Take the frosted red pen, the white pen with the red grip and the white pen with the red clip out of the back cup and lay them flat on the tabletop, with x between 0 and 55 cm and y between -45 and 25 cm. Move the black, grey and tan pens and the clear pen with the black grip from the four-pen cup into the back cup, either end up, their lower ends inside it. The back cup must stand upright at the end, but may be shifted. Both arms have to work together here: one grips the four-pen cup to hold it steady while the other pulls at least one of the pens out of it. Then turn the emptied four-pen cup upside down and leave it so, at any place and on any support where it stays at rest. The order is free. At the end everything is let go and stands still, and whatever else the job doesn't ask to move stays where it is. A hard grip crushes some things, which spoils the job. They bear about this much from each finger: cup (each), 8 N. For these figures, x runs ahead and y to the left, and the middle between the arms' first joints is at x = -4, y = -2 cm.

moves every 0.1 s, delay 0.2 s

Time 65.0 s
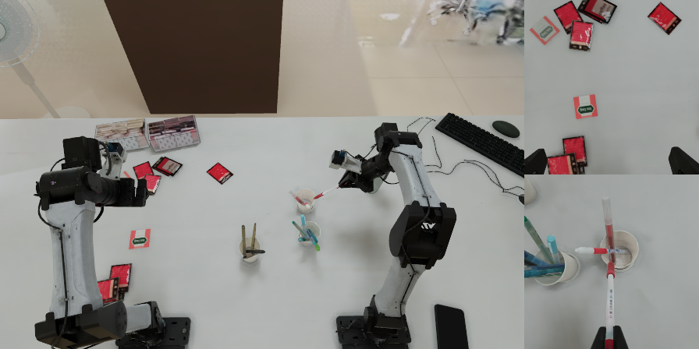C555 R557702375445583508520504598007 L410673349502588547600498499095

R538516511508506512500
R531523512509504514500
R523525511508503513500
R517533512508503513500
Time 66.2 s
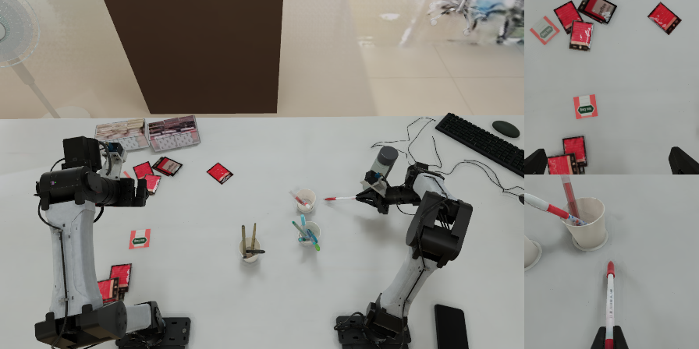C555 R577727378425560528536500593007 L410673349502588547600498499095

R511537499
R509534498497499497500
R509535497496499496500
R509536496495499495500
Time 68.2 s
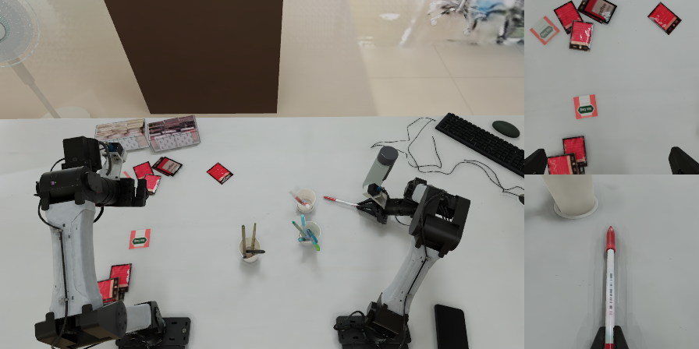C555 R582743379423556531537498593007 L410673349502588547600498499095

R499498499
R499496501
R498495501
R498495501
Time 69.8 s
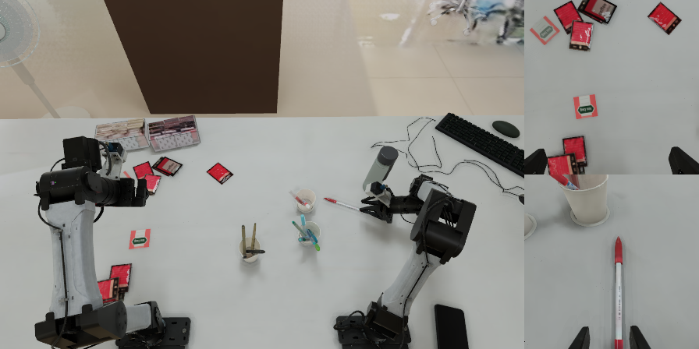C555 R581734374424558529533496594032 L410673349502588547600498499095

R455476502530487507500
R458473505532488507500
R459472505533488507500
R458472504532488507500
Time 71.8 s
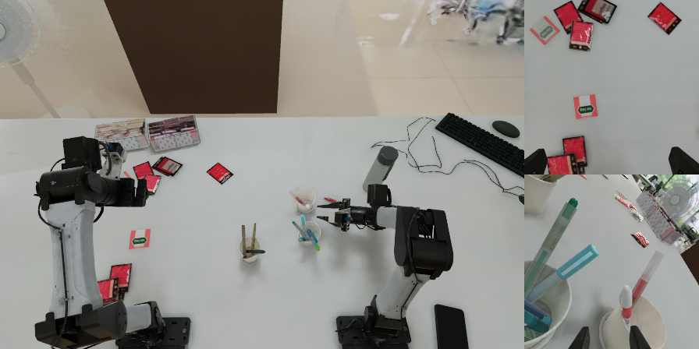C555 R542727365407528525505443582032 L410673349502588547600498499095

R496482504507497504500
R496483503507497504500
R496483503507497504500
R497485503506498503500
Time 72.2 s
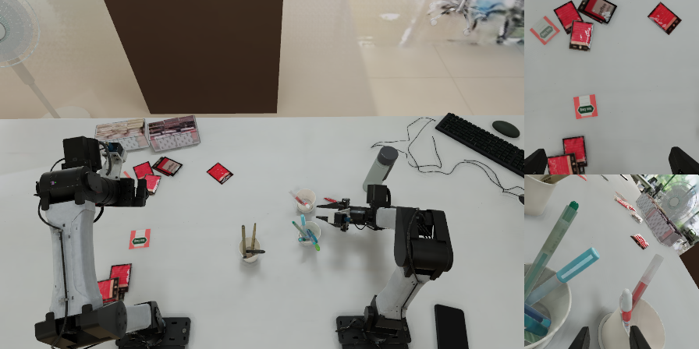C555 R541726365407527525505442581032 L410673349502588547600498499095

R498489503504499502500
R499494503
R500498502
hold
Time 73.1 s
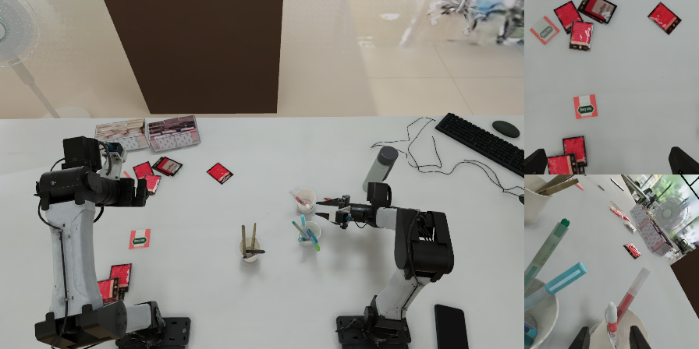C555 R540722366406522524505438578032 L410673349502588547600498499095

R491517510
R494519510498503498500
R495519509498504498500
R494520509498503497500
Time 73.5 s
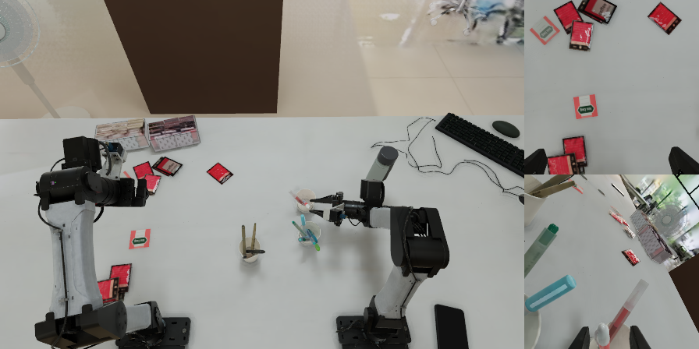C555 R536722368405520522504435576032 L410673349502588547600498499095

R495521507497503497500
R496521506497503497500
R496520507497504497500
R496519508498504498500
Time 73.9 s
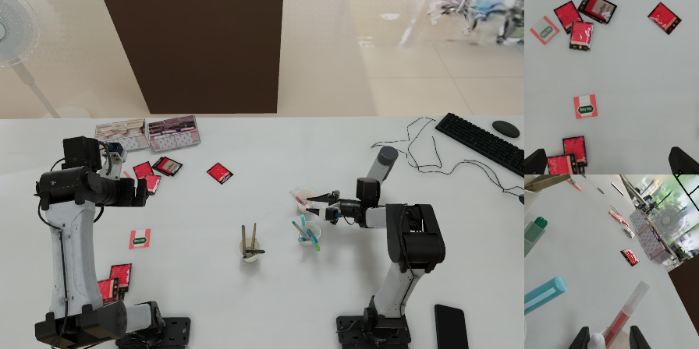C555 R533723370405520523504434575032 L410673349502588547600498499095

R497518507498504498500
R500517505497503498500
R502516503497503497500
R502516502497503497500
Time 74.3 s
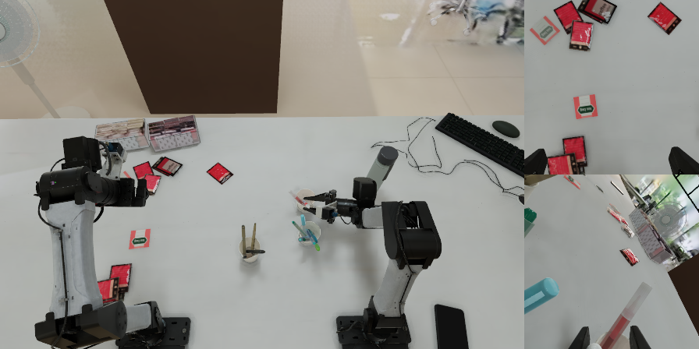C555 R531724372405520523504434575032 L410673349502588547600498499095

R502516502497503497500
R502515502497503498500
R502513501497502498500
R501509500
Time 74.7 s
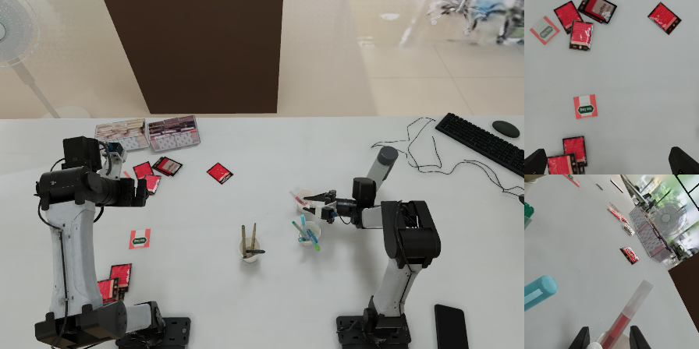C555 R531725372405521524504434575032 L410673349502588547600498499095

R501505499
R501503499
R500502498
R500502498
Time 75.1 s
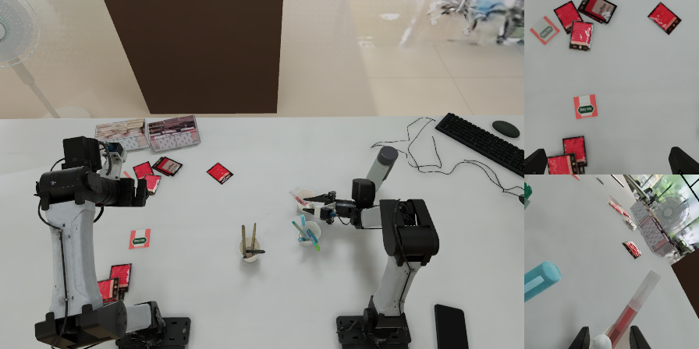C555 R531728373406523525505435576032 L410673349502588547600498499095

R500501498
hold
hold
hold
hold
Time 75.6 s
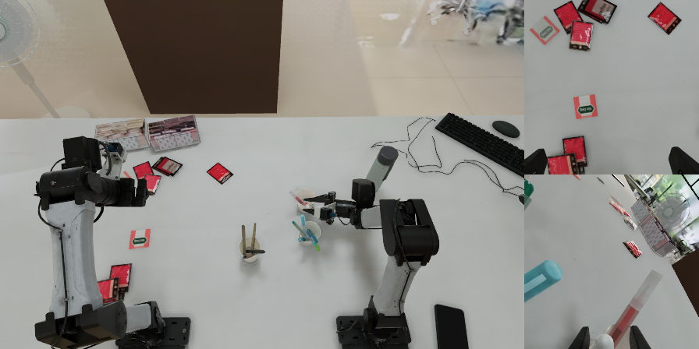C555 R532728373406523525504436576032 L410673349502588547600498499095

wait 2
R500499500500500500474
R500499500500500500474
R500499500500500500488
hold
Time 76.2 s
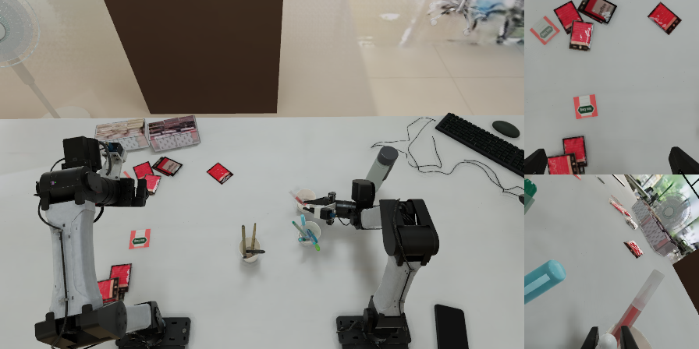C555 R532728372406523525504436577013 L410673349502588547600498499095

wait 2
R500491493
R500483487499500500500
R500468475497500500500
R500455467495500501500
R500448464496500501500
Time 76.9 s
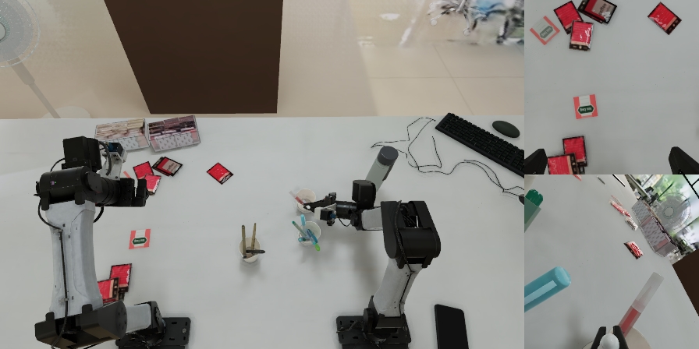C555 R532726370406524525504436577007 L410673349502588547600498499095

R500446465
R500465476497500501500
R500484485496500501500
R500500493494500501500
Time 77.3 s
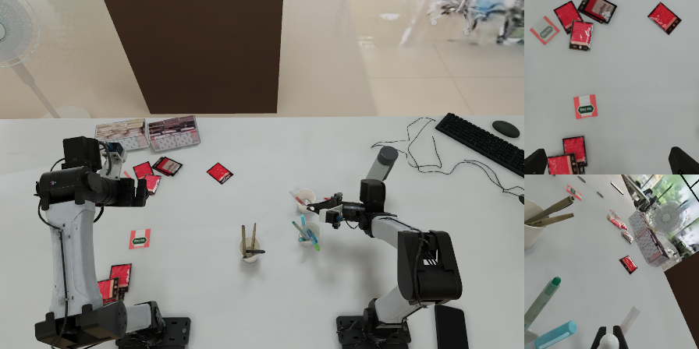C555 R532710361406523525504435576007 L410673349502588547600498499095

R500502495495500501500
R500499498
R500498499
R500497499
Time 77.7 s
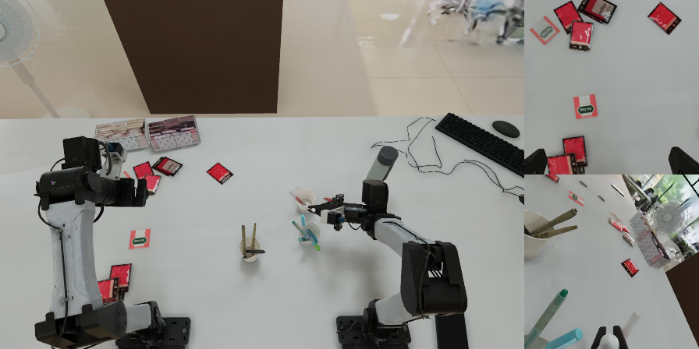C555 R532708358406524525504437578007 L410673349502588547600498499095

R500497499
R500497500
R500497500
R500497499
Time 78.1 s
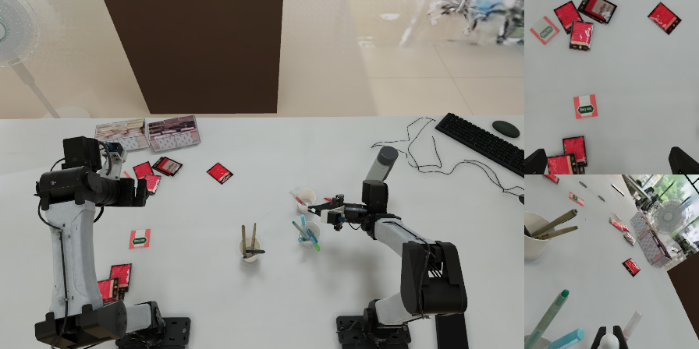C555 R532709358406524524505439579007 L410673349502588547600498499095

R500497500
R499498500
R499498500
R500498500
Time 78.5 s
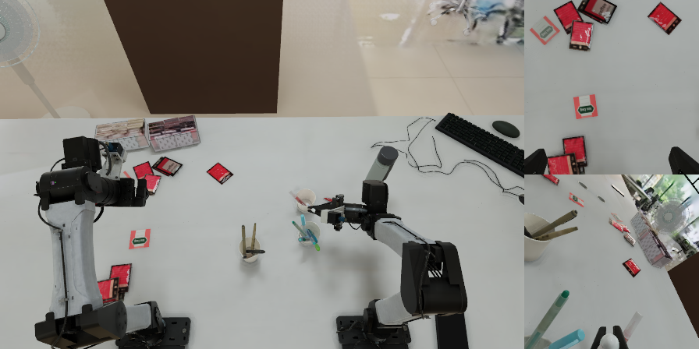C555 R532708358406524524505439579007 L410673349502588547600498499095

R500498500
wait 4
R509499502495504494500
R518498503490507489500
R526497505487510484500
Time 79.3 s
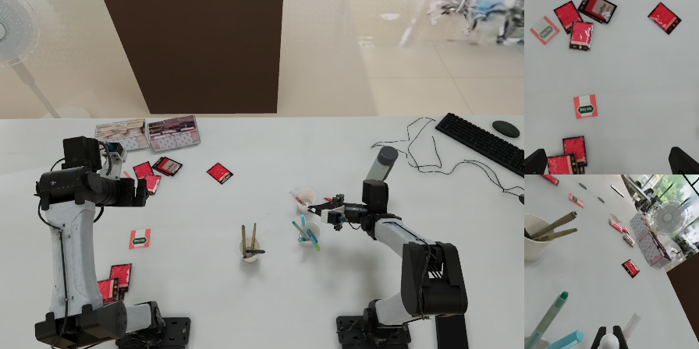C555 R532708358406524524505439579007 L410673349502588547600498499095

R531499507485512481500
R532509502481511479500
R532515498478511478500
R533519497477510478500
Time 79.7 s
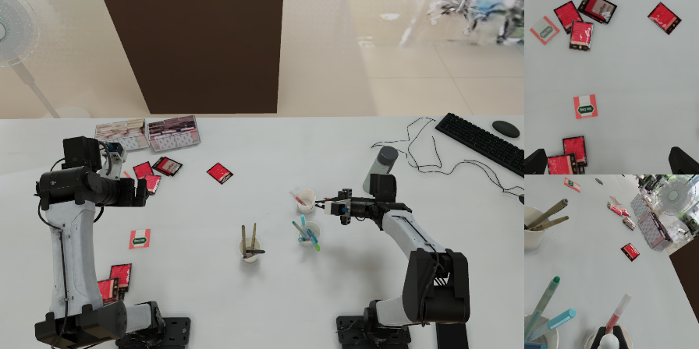C555 R538704360412537529505445584007 L410673349502588547600498499095

R534523497476509478500
R535529497475508477500
R535532496475506477500
R536535495475505477500
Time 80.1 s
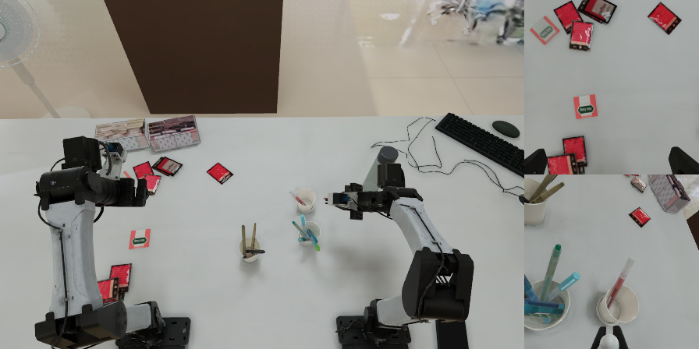C555 R546705362424557530505459591007 L410673349502588547600498499095

R536536494475503477500
R537538494475502477500
R537538493475501477500
R533541492478501480500
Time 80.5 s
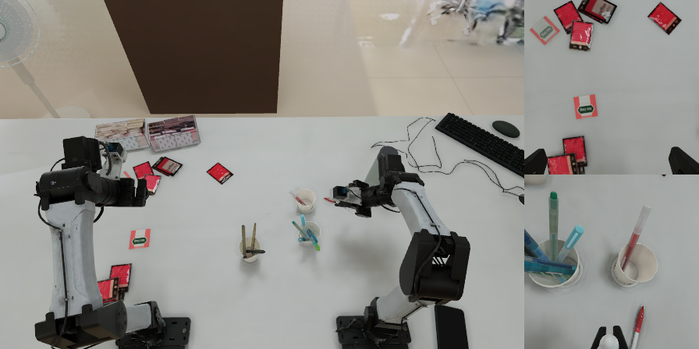C555 R555712364439576521504476597007 L410673349502588547600498499095

R528544491481500482500
R513543491486499487500
R500541493490499491500
R492539495494499495500
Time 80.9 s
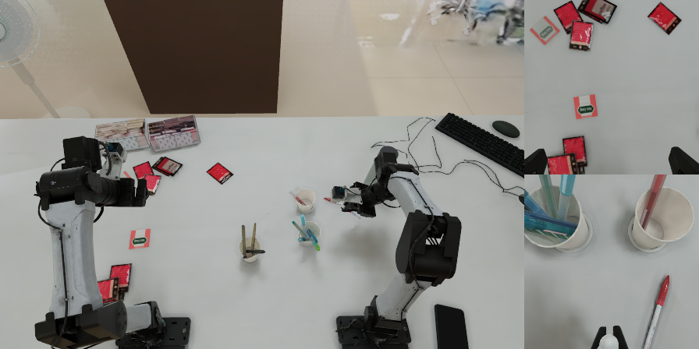C555 R563723365453588508503493600007 L410673349502588547600498499095

R489538495495500496500
R491534498496500497500
R497528498495501497500
R499529497494500497500
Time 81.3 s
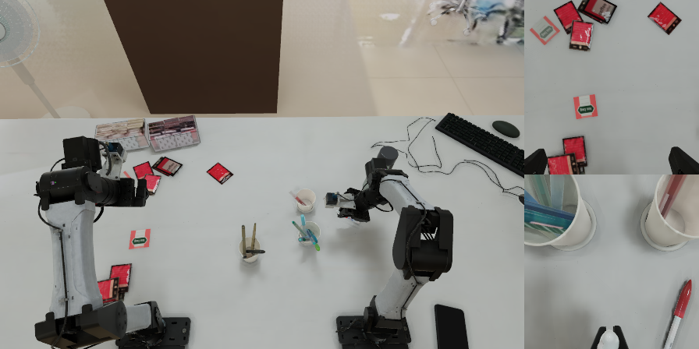C555 R560731364456590506502495600007 L410673349502588547600498499095

R501529496494500497500
R500529495494500497500
R501529493494500497500
R501529493494500497500
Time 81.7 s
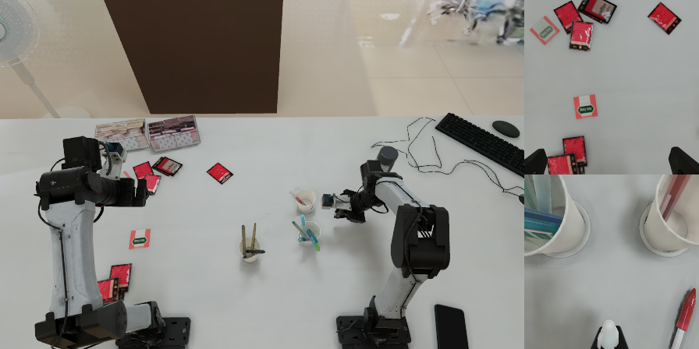C555 R558734365456590507503494600007 L410673349502588547600498499095

R502529492494500497500
R501528492493500497500
R502526491493499497500
R503523491492499497500
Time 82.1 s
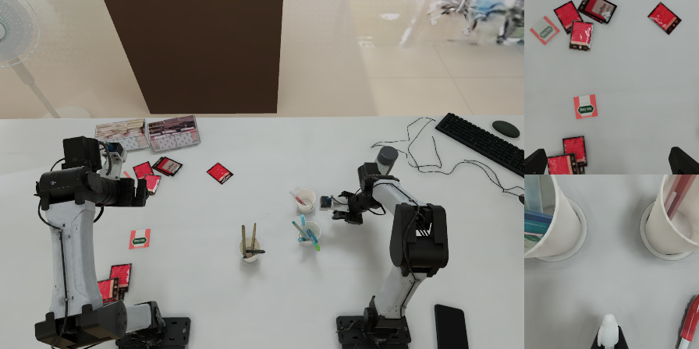C555 R557737366456589508503493600007 L410673349502588547600498499095

R504521490493499497500
R503519490493499497500
R504518489493499497500
R503518489493499497500
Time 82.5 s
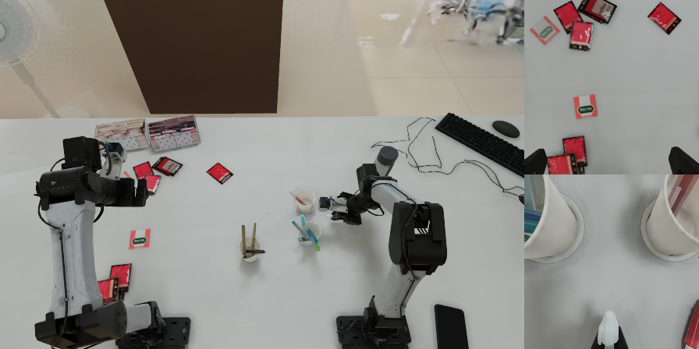C555 R557739366456589507503493600007 L410673349502588547600498499095

R504516489493500497500
R503512490494500497500
R502505492496500498500
R500500496
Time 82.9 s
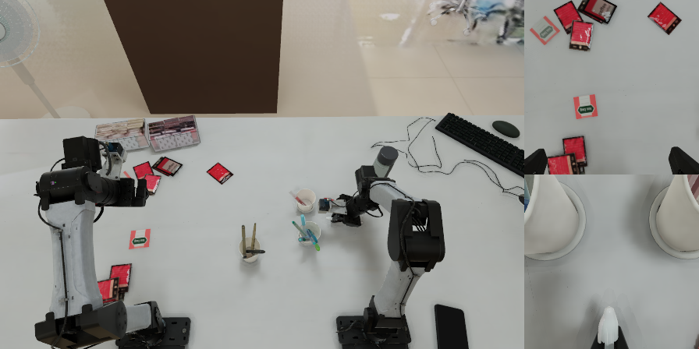C555 R557743365458591504503497600007 L410673349502588547600498499095

R499497498
R498496500
R498496502
R498496503
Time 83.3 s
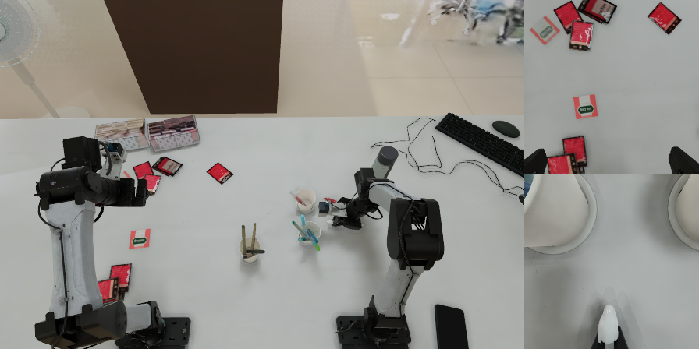C555 R558745363459591501503500600007 L410673349502588547600498499095

R498496504
R498496504
R499496504
R499496504
R499496504
R499496504
R499496504
R499496504
R499497504
R500497503
R500497503
R500498502
R500498502
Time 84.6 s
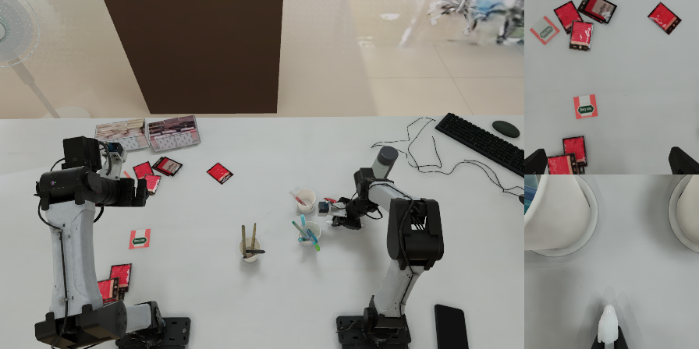C555 R558744363459591501503500600007 L410673349502588547600498499095

R500498501
hold
hold
hold
hold
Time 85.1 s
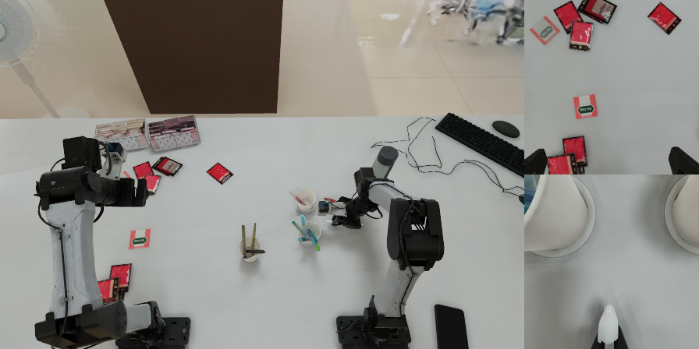C555 R558744363459591502503500600007 L410673349502588547600498499095

hold
hold
R500501500500500500526
R500500500500500500526
R500500500500500500515
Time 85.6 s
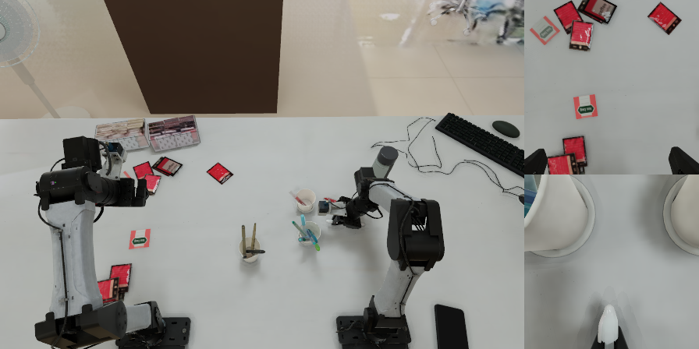C555 R558744363459591502503499600012 L410673349502588547600498499095

hold
R502485499
R504470499
R497458503500501503500
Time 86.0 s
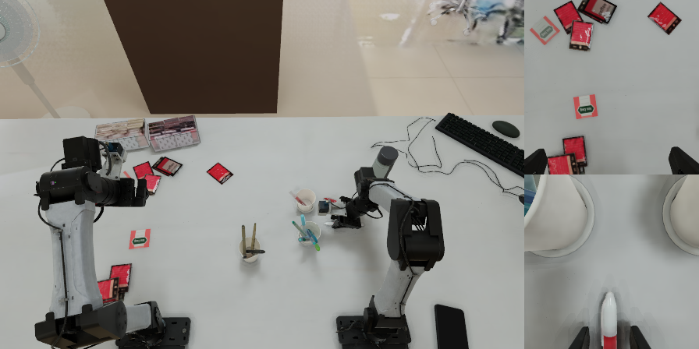C555 R558743363459591502503499600032 L410673349502588547600498499095

R489454505500502505500
R476465506499503508500
R467476506497504510500
R462483507497505512500
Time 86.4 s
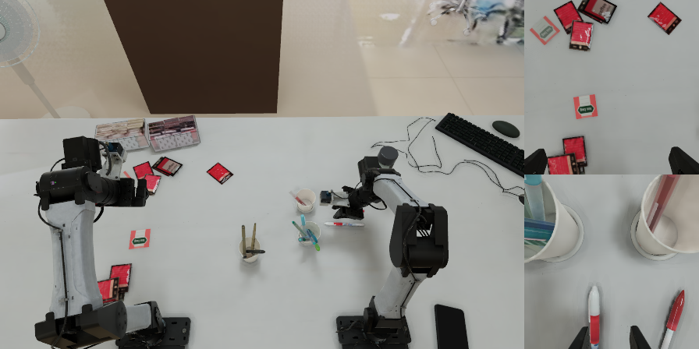C555 R556730367457590507504494600032 L410673349502588547600498499095

R462483512498506513500
R462483517499507513500
R462482521501508513500
R461483523502508513500
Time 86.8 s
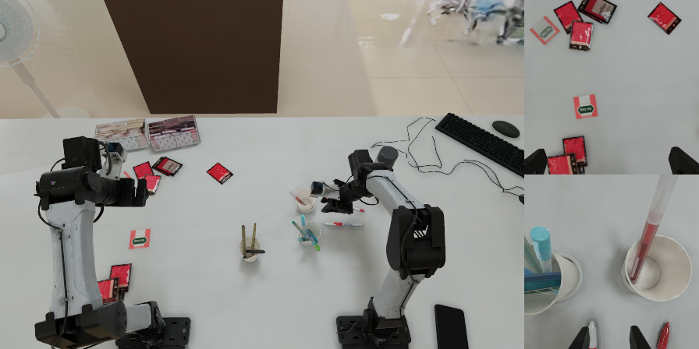C555 R545724369448585508507495600032 L410673349502588547600498499095

R461484523501508513500
R462483525502508513500
R467487525502507512500
R472494523501506510500
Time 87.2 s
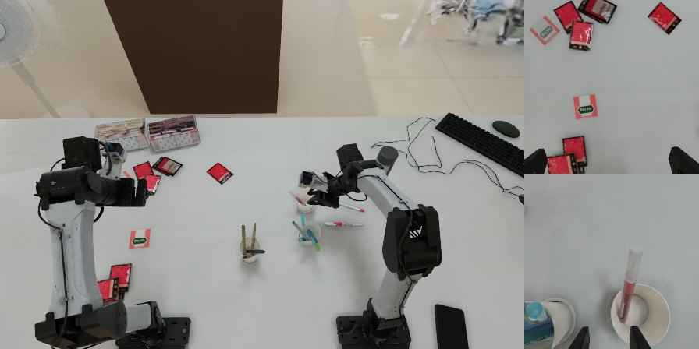C555 R533718374439578513514495599032 L410673349502588547600498499095

R480510518500505507500
R485522515499503504500
R490530512499502502500
R493534508497501501500
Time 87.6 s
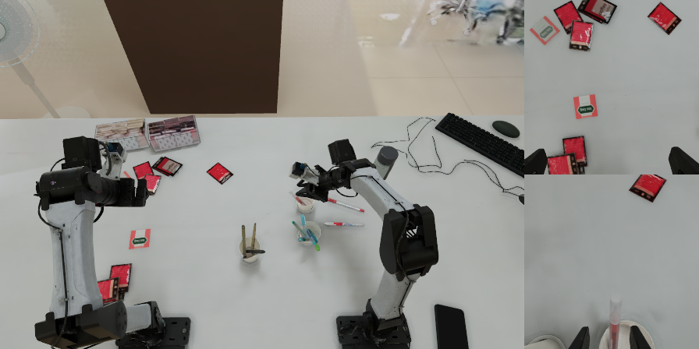C555 R524713378433571518519493598032 L410673349502588547600498499095

R494533505497501500500
R495529505
R495527504
R496527504
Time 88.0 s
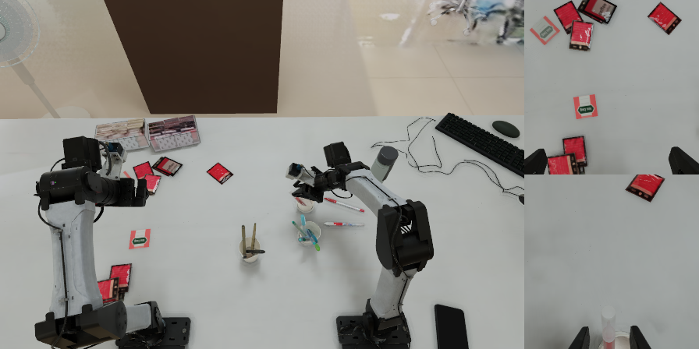C555 R522718380432571519520493598032 L410673349502588547600498499095

R497528503
R498528502
R498527502
R499524502
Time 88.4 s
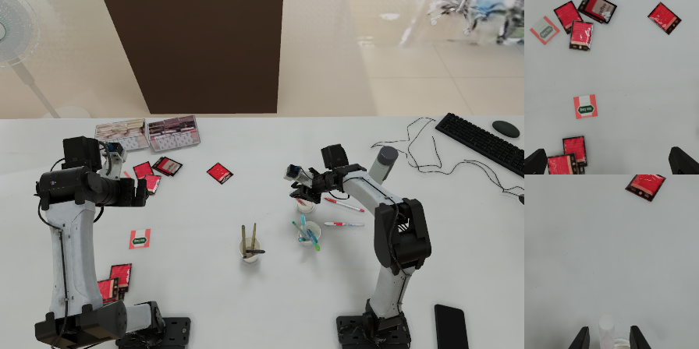C555 R521721381431570519520493598032 L410673349502588547600498499095

R499522501
R500521500
R500521500497501499500
R501521499497500499500
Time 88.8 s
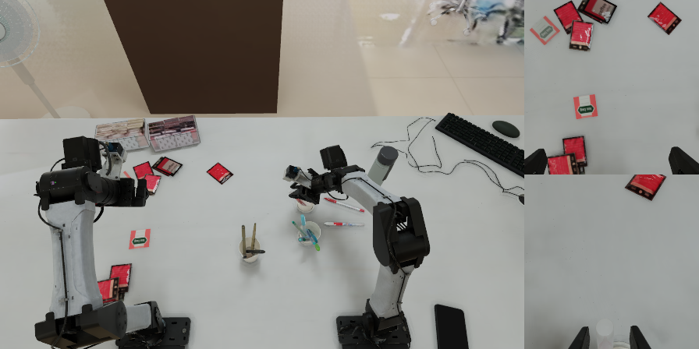C555 R520722382431570520520492598032 L410673349502588547600498499095

R501520500497500499500
R501517499497500499500
R501510500
R500503501
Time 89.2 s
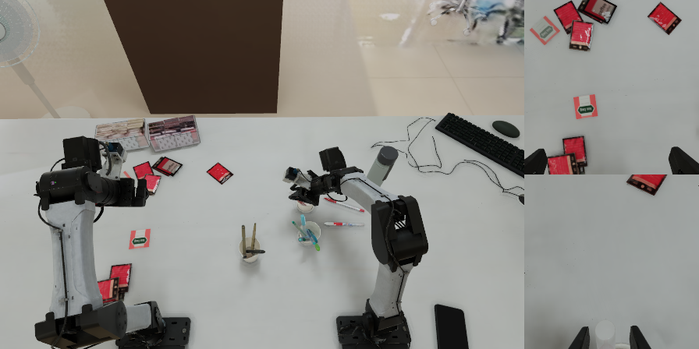C555 R520725381431570518520494598032 L410673349502588547600498499095

hold
hold
hold
hold
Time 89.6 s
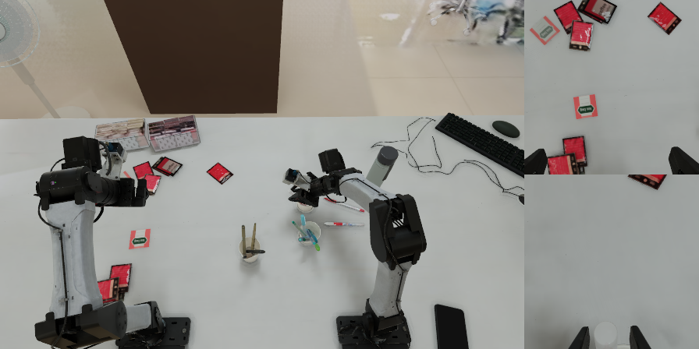C555 R520727381432571518520495598032 L410673349502588547600498499095

R501500500500500499474
R500500500500500499474
R500500500500500499488
hold
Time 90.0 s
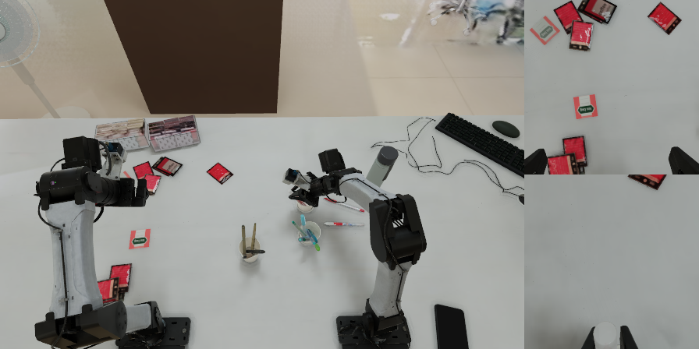C555 R520727381432571518520495598013 L410673349502588547600498499095

R500499500
hold
R496491499499501499500
R492482498
R485466497497501499500
R479452497496502500500
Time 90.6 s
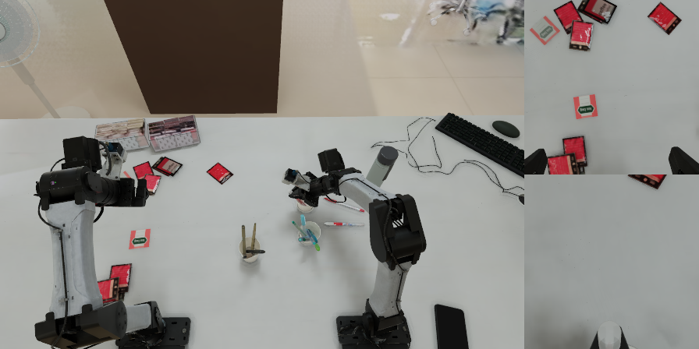C555 R520727381432572518520495598008 L410673349502588547600498499095

R474439498498501501500
R474436498
R486453496
R496472495499503501500
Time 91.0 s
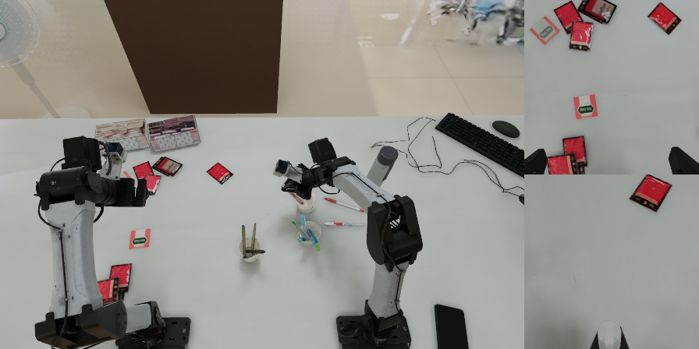C555 R512715382433573516519496598008 L410673349502588547600498499095

R504490494498503500500
R505491496
R505490497
R504489498
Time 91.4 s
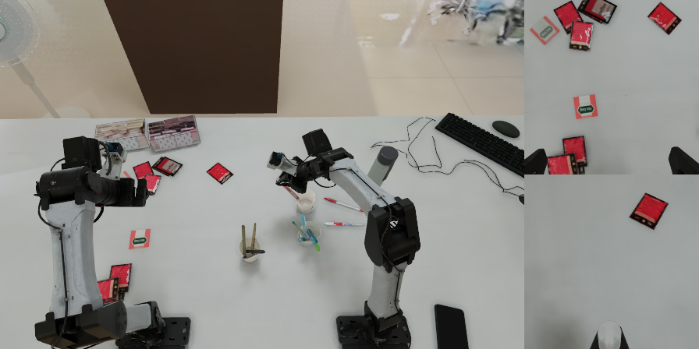C555 R509708382433573515519497598008 L410673349502588547600498499095

R503489498
R502490499
R501494500
hold
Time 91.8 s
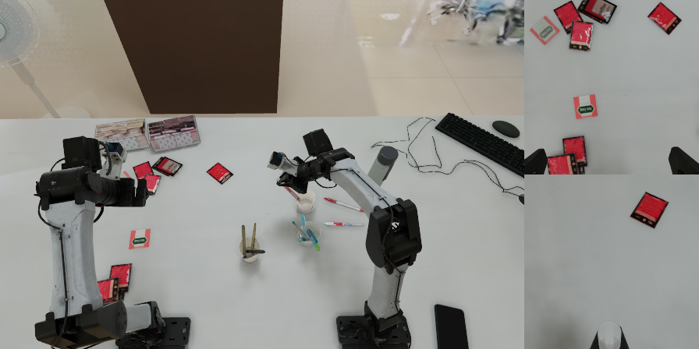C555 R509707381433573516520498598008 L410673349502588547600498499095

hold
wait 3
R488510497498500494500
R477518494496500488500
R476520494496500487500
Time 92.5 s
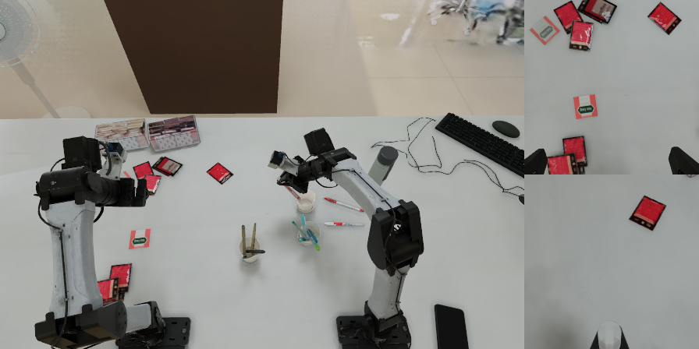C555 R509706381433573517521497598008 L410673349502588547600498499095

R472528494494500483500
R478538495493502480500
R485536498493503482500
R486540495493503480500
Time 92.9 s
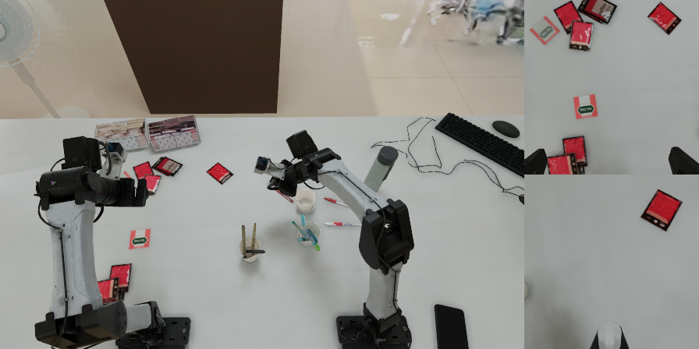C555 R501709378442580514518496598008 L410673349502588547600498499095

R487542495493503479500
R489537498494503482500
R489542496494502482500
R493545495493502481500
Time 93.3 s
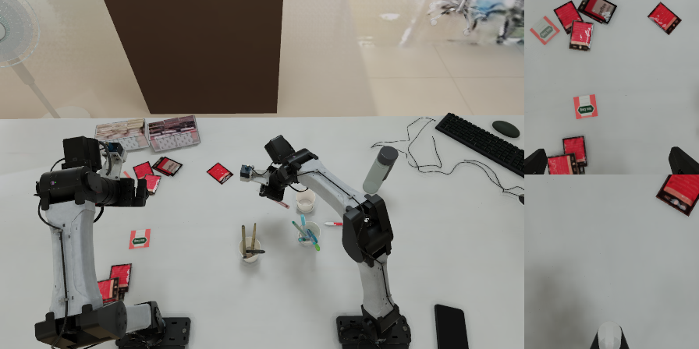C555 R494718376456589511519497598008 L410673349502588547600498499095

R494539497495502483500
R496539497496501488500
R499535497497501492500
R500532500498501495500
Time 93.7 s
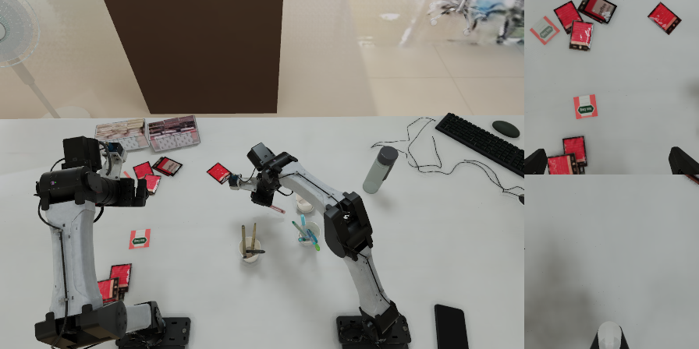C555 R490729375470595507519499598008 L410673349502588547600498499095

R500529500498501496500
R499530499497500496500
R497529499497500496500
R497529498498500497500
